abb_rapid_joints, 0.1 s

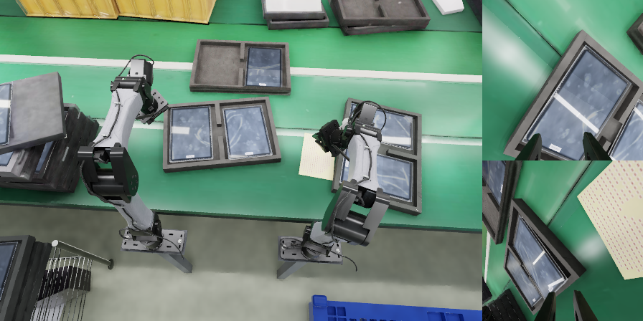R joints -18 81 64 -47 -32 37, 337 -269 162, 51 40 -76, -56 -52 -64, 18. L joints 3 96 89 -61 0 -43, 389 282 181, 38 4 -93, 67 -70 24, 40. Camera -195 -30 963, 47 2 -88, 6 -100 1
T_ROB_R: MoveAbsJ [-17.6,80.9,64.1,-47.4,-31.7,37.5], vmax, fine, tool0;
T_ROB_R: g_MoveTo 18.3;
T_ROB_L: MoveAbsJ [2.6,95.6,89.4,-61.2,-0.5,-43.2], vmax, fine, tool0;
T_ROB_L: g_MoveTo 39.9;

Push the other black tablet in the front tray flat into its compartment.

T_ROB_R: MoveAbsJ [-8.5,86.4,62.6,-50.9,-43.5,23.4], vmax, fine, tool0;
T_ROB_R: g_MoveTo 11.9;
T_ROB_L: MoveAbsJ [8.9,83.1,86.7,-66.6,3.8,-10.1], vmax, fine, tool0;
T_ROB_L: g_MoveTo 49.6;
